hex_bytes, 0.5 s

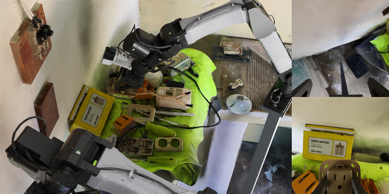R -84 965 928, -66 75 7, 10 -1 99, 34. L -204 795 445, -36 89 26, 54 -3 84, 92. Camera 1092, 0 74 67, 100 0 0

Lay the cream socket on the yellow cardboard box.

910745A307759468A2D4F800800800800800800000
